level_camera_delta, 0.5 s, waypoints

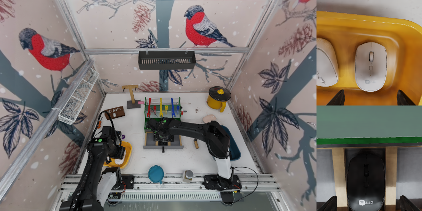R 28 784 397, 2 96 29, 100 -1 -3, 80. L -254 766 283, 2 98 17, 99 0 -12, 68. Camera 848, -1 75 66, 100 1 0

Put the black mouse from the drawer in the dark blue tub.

R496530505501500502500 L500500500500500500501
